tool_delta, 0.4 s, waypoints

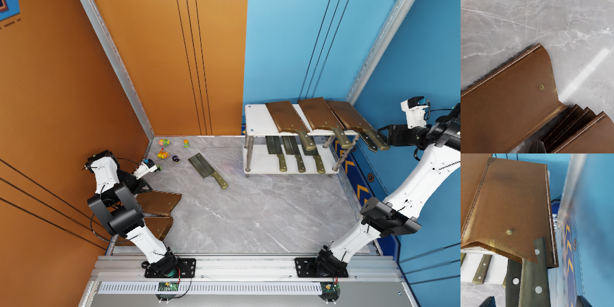R 553 465 486, -4 56 83, 100 -1 6, 59. L -367 744 416, 48 87 12, 70 -29 -65, 0. Camera 891, -1 77 64, 100 1 0

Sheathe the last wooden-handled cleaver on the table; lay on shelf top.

R452346483501520502501 L500500500500500500500
